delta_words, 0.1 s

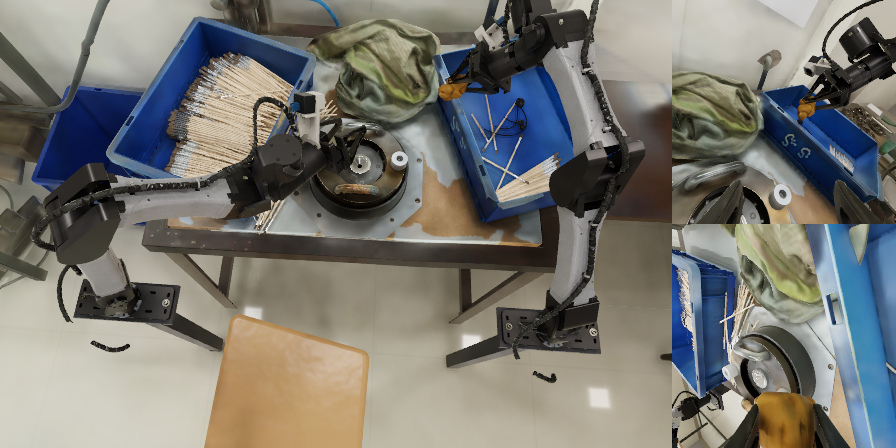R 264 798 617, -59 79 17, 79 61 -6, 35. L 32 753 480, 70 12 71, 66 -48 -57, 62. Camera 992, 1 93 36, 100 -1 0

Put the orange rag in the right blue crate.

R right 74 down 22 away 34 tipaway 8 cw 2 tipright 17 close 5 L left 57 down 15 away 2 tipnear 4 cw 1 tipleft 20 close 4
